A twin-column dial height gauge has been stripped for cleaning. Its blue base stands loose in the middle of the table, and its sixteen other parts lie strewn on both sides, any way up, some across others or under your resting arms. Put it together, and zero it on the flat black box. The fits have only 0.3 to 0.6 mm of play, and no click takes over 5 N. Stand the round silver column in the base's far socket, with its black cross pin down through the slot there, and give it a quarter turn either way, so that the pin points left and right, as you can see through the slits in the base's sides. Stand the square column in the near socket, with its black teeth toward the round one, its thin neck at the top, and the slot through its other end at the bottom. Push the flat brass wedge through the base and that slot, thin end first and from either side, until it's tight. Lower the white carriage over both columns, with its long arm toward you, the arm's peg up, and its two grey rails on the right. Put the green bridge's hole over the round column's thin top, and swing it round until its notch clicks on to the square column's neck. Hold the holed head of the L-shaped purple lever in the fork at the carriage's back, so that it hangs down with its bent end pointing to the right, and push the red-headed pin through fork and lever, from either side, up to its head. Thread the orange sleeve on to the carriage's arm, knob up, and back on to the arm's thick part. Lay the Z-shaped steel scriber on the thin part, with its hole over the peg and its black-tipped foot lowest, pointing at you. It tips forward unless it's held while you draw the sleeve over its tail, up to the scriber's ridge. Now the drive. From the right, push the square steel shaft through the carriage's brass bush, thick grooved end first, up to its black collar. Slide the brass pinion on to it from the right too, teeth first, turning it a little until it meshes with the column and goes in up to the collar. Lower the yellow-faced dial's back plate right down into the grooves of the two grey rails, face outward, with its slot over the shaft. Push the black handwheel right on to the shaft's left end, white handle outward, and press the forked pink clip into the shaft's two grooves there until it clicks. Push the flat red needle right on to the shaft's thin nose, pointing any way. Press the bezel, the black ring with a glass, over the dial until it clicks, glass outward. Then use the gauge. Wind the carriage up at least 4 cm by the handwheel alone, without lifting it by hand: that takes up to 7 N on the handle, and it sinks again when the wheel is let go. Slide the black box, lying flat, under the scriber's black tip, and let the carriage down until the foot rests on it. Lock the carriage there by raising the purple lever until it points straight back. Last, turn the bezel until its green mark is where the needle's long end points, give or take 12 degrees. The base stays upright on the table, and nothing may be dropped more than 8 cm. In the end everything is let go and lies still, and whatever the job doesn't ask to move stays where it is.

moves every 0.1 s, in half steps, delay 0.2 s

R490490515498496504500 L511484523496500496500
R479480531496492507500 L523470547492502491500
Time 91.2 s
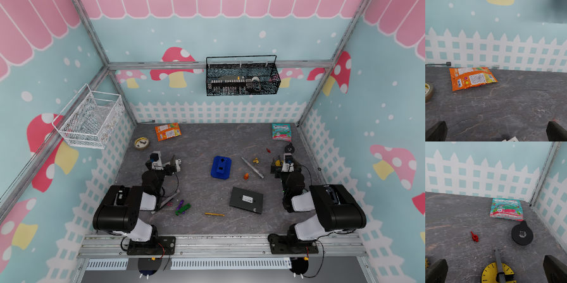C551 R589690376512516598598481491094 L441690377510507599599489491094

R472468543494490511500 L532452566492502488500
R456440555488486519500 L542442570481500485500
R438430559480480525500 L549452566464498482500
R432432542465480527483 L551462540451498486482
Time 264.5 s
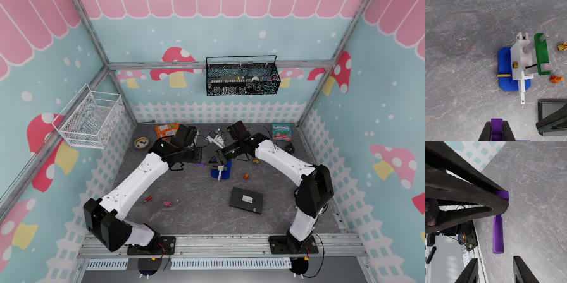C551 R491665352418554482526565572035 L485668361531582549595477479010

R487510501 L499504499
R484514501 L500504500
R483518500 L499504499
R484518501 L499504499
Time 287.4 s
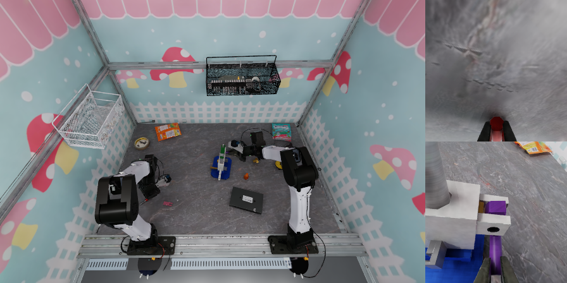C551 R521709394417551523514478597011 L420723331481596480568499427011

L500500500500500500490
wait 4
L500474500
L500448500
L506438521510490502490
L510434546523482503490
L517450561531472504490
L522466567535466502490
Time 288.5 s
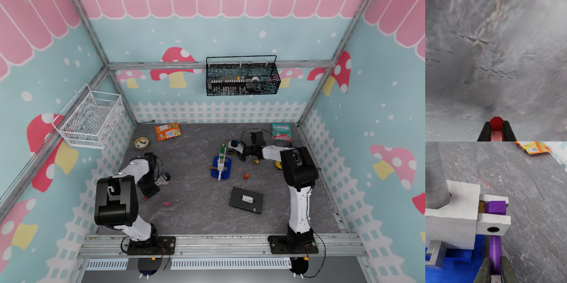C551 R521709394417551523514478597011 L420717334480596482571501430011

L529474574538462500490
L532478586542460498490
L534476594545458496490
L537478597545458493490
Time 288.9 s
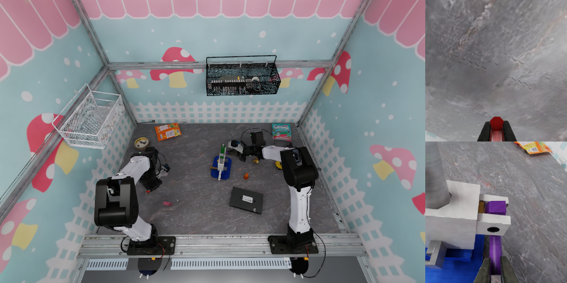C551 R521709394417551523514478597011 L422714341480598491580511441011

L540480594544458488490
L543478595544456486490
L545476595544456483490
L548474595546456481490
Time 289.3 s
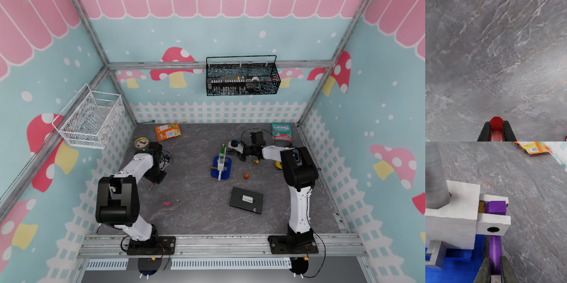C551 R521709394417551523514478597011 L427713352483598506591518464011

L551472592543456479490
L554472592542456477490
L557470592542458474490
L558468591542458471490
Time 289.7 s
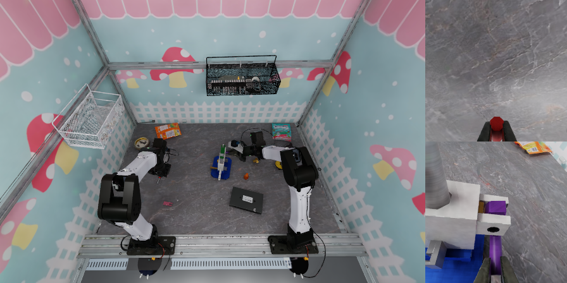C551 R521709394417551523514478597011 L434712362488598518598515487011

L560468587540458470490
L563466587539458469490
L567464585536458466490
L568464584536458463490
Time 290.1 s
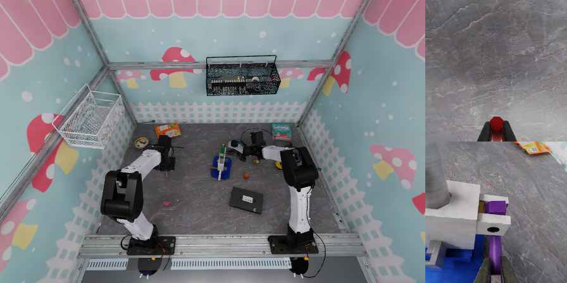C551 R521709394417551523514478597011 L442711371494595530600504509011

L568462581535460461490
L571462578534460460490
L574462576532462458490
L577462573531462457490
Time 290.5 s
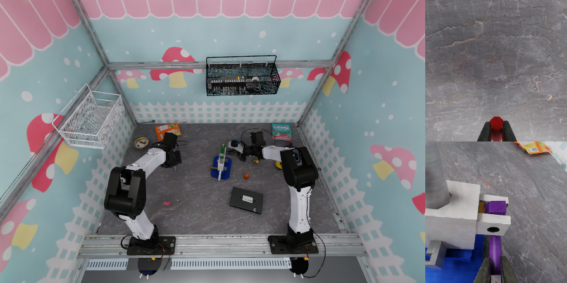C551 R521709394417551523514478597011 L450710379501592539595487529011

L579462569528462454490
L579460569527462453490
L580460564525464451490
L582460563525464451490
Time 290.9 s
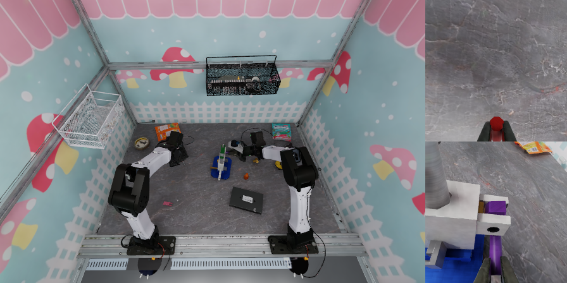C551 R521709394417551523514478597011 L460709386509588547584468544011

L585460558521466450490
L586460556520466448490
L586458553518468447490
L586460550517468445490
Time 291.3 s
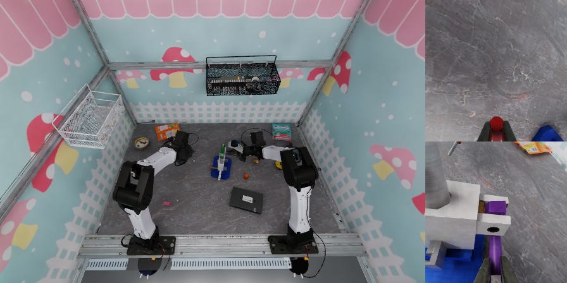C551 R521709394417551523514478597011 L470708391517583553566451556011

L584460545514470448490
L582460543513472449490
L580460540511476451490
L578462536510476452490
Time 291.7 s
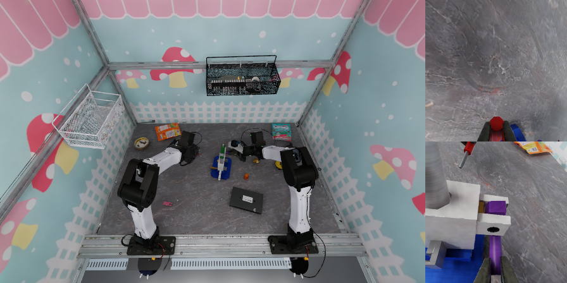C551 R521709394417551523514478597011 L480708394525578557544438565011

L575464533508478454490
L573464530508482456490
L564462530508486462490
L556460527511490471490
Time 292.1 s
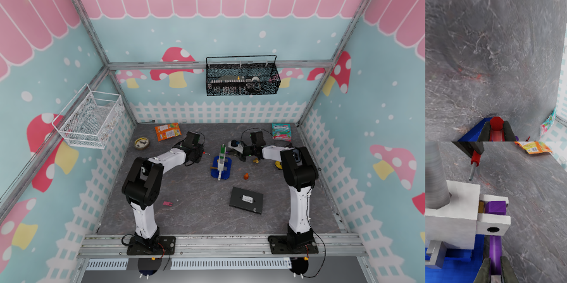C551 R521709394417551523514478597011 L488708396531575559526434570011

L550460524512494478490
L548462521513498482490
L545464521513498485490
L543466522513500488490
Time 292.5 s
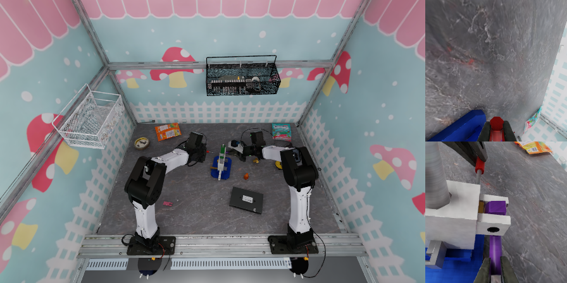C551 R521709394417551523514478597011 L493707396535572560513433573011

L542466521513500488490
L536464521513500490490
L531464521512500492490
L525466523513502493490
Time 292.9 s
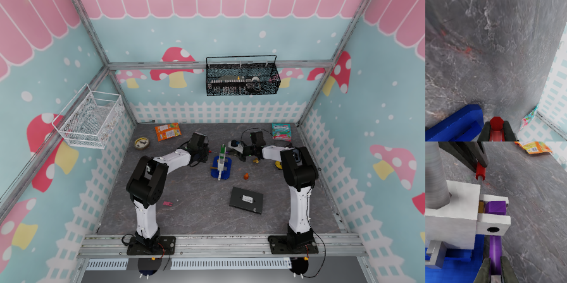C551 R521709394417551523514478597011 L497707396537571560509433573011

L522468520514502495490
L519472518513502496490
L519472518513502496490
L518474516510502496490
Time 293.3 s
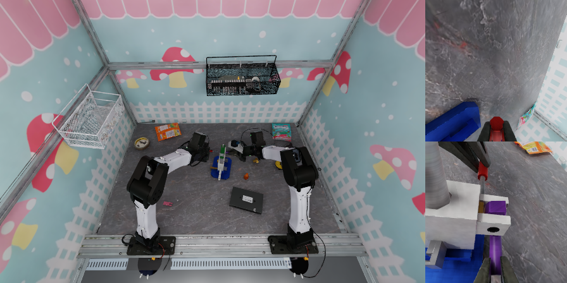C551 R521709394417551523514478597011 L497706397537570561508432573011

L512480513509502497490
L505488509
L500496503
hold
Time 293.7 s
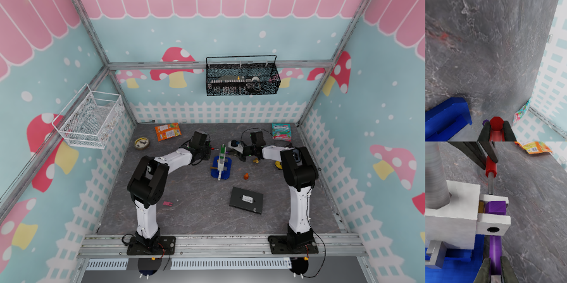C551 R521709394417551523514478597011 L500703399539566564507429570011

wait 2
L504502499
L507502499
L510502499
L511500497
L507500499
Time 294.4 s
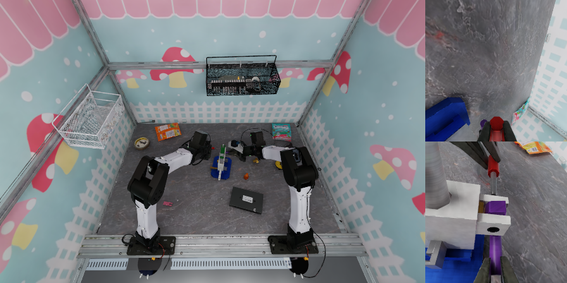C551 R521709394417551523514478597011 L501703399539566564508428569011

hold
hold
hold
R500502500
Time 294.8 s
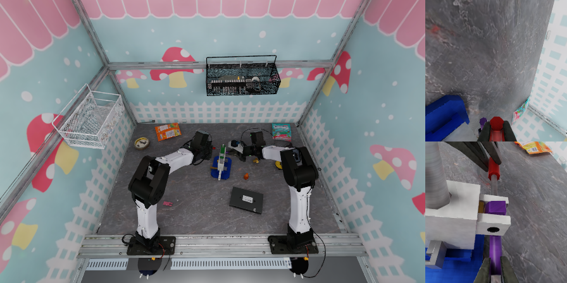C551 R521709394417551523514478597011 L502702399539566564508428569011

R500504500
hold
hold
hold
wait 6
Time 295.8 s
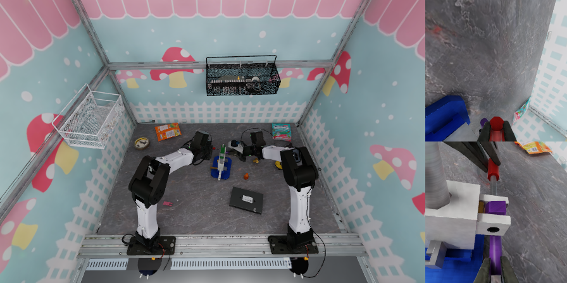C551 R521709394417551523514478597011 L501703399539566564508428569011

L503500500
hold
L504500499
L504500499
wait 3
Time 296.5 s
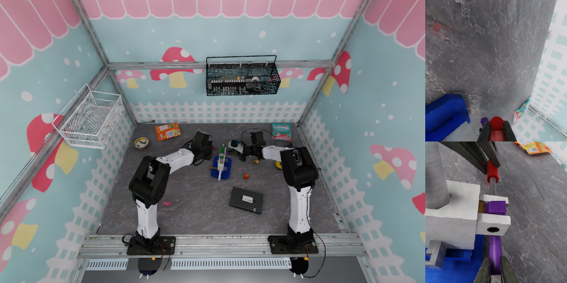C551 R521709394417551523514478597011 L502703399539566564508428569011

hold
L501500501
L503500500
L506500500
L506500500500502500490
L503500500
hold
